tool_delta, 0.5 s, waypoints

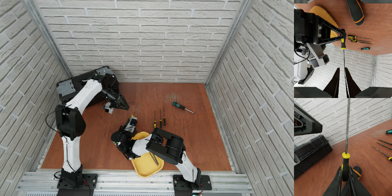R -96 777 431, 10 12 99, 92 38 -14, 15. L -109 680 461, 76 60 -27, 13 27 95, 13. Camera 888, 1 79 62, 100 -1 0

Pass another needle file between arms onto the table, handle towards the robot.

R575630474492432483485 L514494537500527520499
